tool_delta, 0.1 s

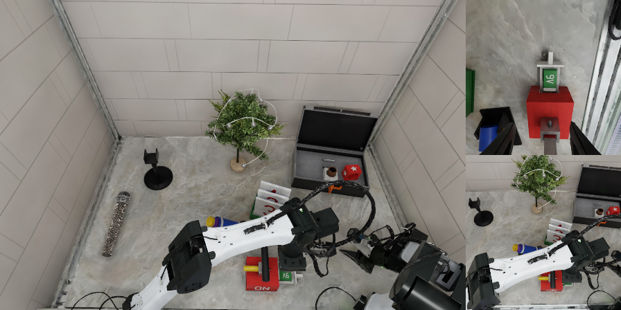R 379 868 349, -56 62 54, -56 19 -81, 42. L 165 787 277, 7 100 2, -3 2 -100, 58. Camera 922, 1 76 65, 100 -1 0

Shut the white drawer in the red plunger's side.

R484580513463506489501 L464478434501513497501
